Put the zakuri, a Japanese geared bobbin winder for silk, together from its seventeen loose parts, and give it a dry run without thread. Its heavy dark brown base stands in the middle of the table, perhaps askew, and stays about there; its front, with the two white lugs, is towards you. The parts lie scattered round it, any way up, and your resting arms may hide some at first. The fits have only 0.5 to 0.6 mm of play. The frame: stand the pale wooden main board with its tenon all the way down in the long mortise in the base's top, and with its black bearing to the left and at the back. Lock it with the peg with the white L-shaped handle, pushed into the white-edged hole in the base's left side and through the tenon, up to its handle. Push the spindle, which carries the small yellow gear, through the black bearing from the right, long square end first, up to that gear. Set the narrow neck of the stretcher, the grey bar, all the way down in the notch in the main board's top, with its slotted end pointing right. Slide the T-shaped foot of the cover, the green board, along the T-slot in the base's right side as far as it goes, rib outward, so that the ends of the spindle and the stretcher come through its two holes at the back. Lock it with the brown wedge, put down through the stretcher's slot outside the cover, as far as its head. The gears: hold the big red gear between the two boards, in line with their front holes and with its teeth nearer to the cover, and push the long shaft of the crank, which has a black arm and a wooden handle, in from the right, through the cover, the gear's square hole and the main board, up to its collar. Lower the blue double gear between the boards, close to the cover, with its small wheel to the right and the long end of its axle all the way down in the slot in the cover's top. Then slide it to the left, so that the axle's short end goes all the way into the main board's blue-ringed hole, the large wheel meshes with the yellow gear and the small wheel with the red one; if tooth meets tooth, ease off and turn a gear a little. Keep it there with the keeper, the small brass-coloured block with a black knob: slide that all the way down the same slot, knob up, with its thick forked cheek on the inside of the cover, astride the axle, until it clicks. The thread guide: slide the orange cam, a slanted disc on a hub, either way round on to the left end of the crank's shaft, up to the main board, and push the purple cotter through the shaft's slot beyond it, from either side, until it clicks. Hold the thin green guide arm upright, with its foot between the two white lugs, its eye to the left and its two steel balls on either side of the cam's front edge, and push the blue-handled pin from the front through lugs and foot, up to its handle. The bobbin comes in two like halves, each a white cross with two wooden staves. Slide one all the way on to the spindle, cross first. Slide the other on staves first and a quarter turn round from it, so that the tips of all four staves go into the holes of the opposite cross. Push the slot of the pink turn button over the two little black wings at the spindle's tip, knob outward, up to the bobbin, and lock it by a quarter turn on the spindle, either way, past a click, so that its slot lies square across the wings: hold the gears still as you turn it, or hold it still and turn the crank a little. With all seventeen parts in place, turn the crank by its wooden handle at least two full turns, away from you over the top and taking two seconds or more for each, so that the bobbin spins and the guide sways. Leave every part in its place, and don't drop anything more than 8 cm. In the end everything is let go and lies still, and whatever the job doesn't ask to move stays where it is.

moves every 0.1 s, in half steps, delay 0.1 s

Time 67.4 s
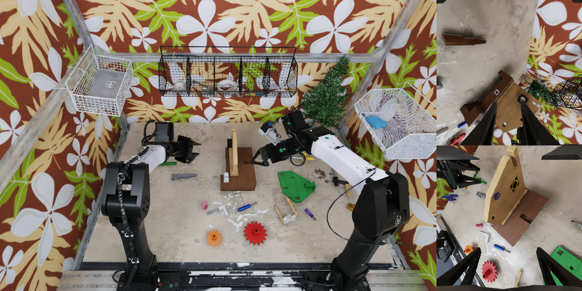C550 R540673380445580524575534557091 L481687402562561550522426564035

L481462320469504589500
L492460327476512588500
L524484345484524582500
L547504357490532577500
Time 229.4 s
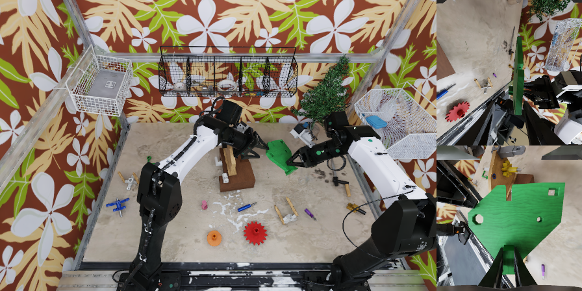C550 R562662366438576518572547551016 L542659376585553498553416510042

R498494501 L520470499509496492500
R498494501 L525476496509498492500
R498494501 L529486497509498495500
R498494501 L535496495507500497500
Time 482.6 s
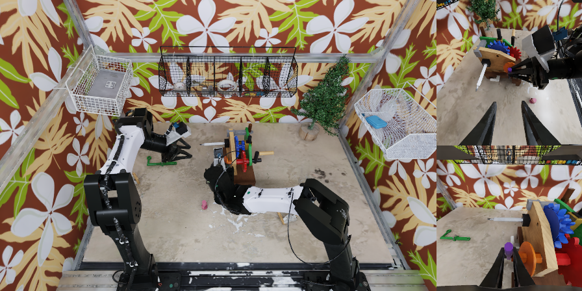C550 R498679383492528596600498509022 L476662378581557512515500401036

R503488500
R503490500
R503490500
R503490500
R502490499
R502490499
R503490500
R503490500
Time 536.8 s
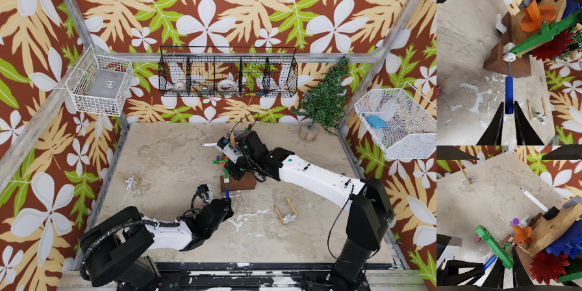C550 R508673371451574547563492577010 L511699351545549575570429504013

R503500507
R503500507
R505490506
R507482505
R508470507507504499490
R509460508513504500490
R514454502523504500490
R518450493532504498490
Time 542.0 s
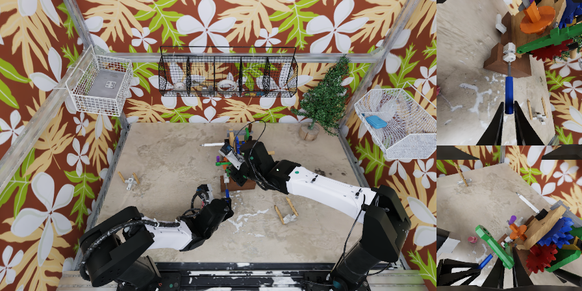C550 R510672369452566558564481575010 L511699351545549575570429504013

R497510493
R496510488
R497510487499500498491
R496510495495500497491
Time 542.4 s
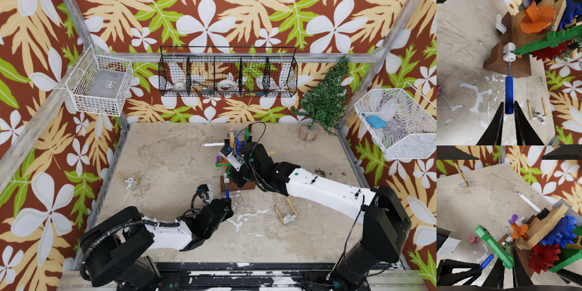C550 R510673368451565558564481574010 L511699351545549575570429504013

R497508503495500497491
R495510507492500496491
R496510511489502496491
R493514513486500496491
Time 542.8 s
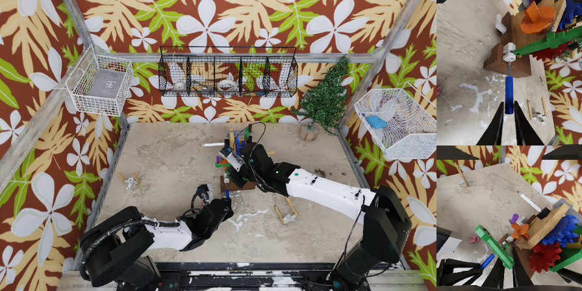C550 R509672368451565558564482574010 L511699351545549575570429504013

R492524512485500494491
R494532512484500493491
R496532511484500493490
R496528514482498494490
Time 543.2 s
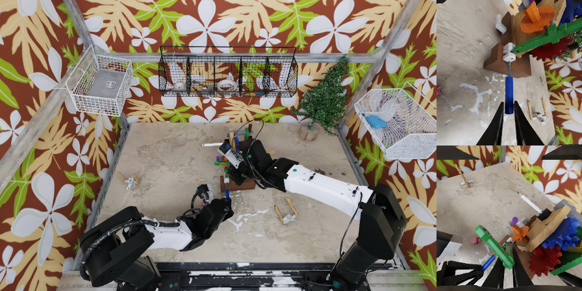C550 R508672370451568555564485575010 L511699351545549575570429504013

R496524514481498495491
R497526515478498495491
R496526511477498493491
R496528508475498492490
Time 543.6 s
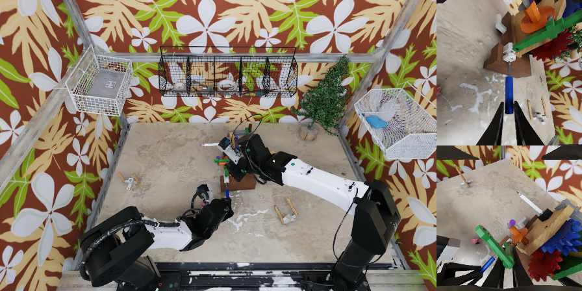C550 R508672372451571551564490576010 L511699351545549575570429504013

R498530510477498490491
R501532507481500492491
R499532506487500493491
R499532506489500493491
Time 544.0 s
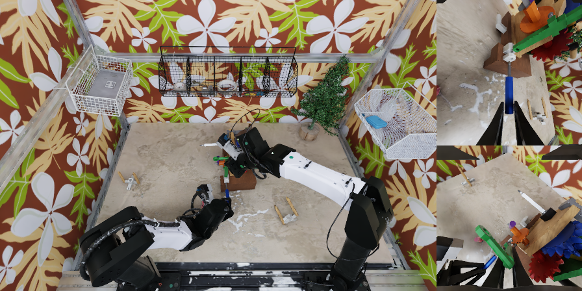C550 R508671373451574545564495577010 L511699351545549575570429504013

R499532506492500493490
R501530507492500493490
R499530506492500493490
R501530507495500494490
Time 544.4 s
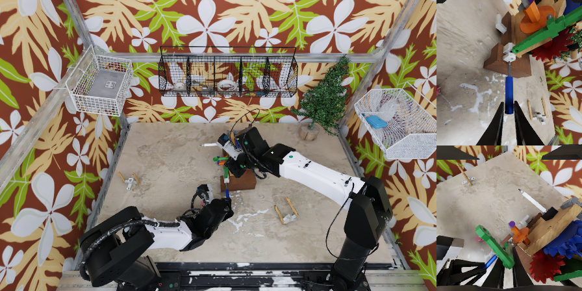C550 R507672372451575544563496577010 L511699351545549575570429504013

R502528506496502495490
R507520502498502494491
R510504500
R510500500
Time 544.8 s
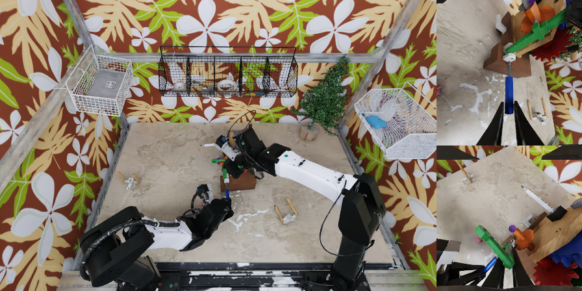C550 R506675373451577541563498578010 L511699351545549575570429504013

R511500501
R510500500
R510500500
R510500500
R510500500
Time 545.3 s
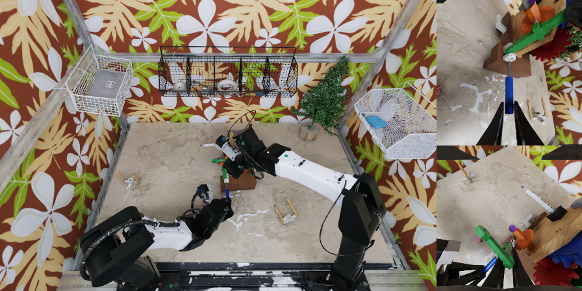C550 R506675373451577541563498578010 L511699351545549575570429504013

R510500500
R508500501
R507498499
R507498499
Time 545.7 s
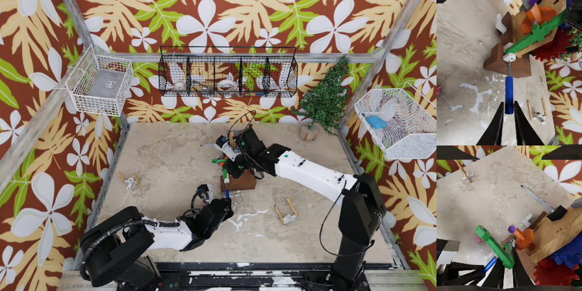C550 R506676373452577541563498578010 L511699351545549575570429504013

R507498499
R507498499
R507498499
R506498501
R506498501
R504498502
R504498502
R504500502
R504500502
R506490501
R506482501499500498491
R503468500
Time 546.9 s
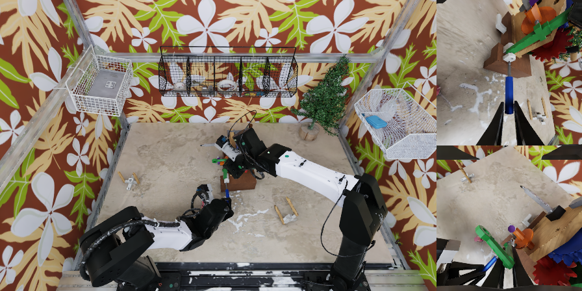C550 R507675373452577542563497577010 L511699351545549575570429504013

R500456503500500503491
R508462504498500510491
R517474505497500515491
R514480504497500515491
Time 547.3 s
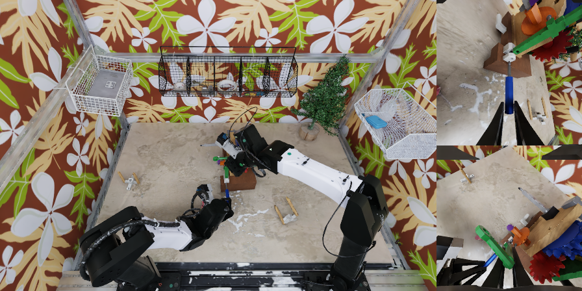C550 R509671373454578543564496576010 L511699351545549575570429504013

R490484500498494517491
R464492493499490518491
R449494487499486521491
R449494487499484521491
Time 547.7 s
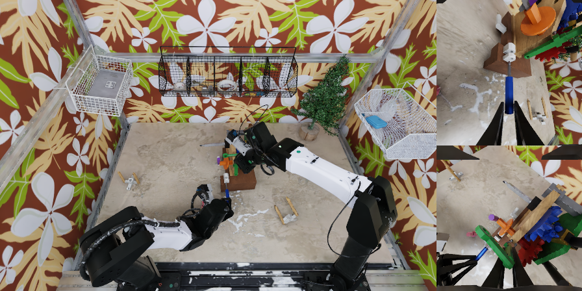C550 R517671376458579545569495572010 L511699351545549575570429504013

R447494489498484520491
R447494489497484518491
R446494487497484518491
R447492489497484518491
R447494489497484518491
R450494489498486517491
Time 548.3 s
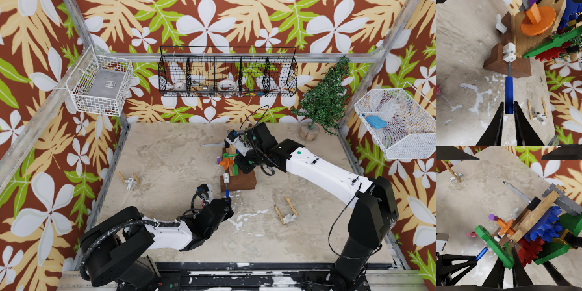C550 R517671376457578546569496572010 L511699351545549575570429504013

R454494491498486517491
R462494492498490514491
R476492496499494511491
R487494497498496507491
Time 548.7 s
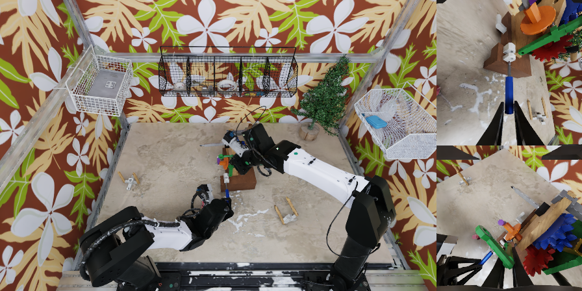C550 R512671375452576543566499575010 L511699351545549575570429504013

R489494496499496506491
R490494498499496506491
R490492498
R492494499
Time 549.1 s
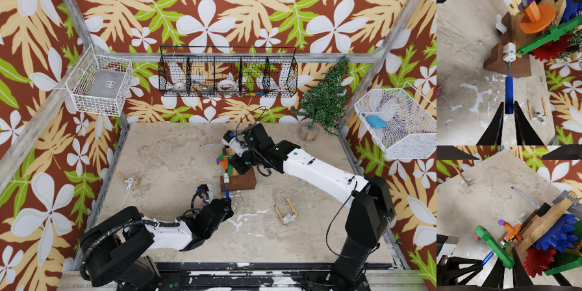C550 R512671375451576543566500575010 L511699351545549575570429504013

R492494499
R493494498
R493494498
R493494498
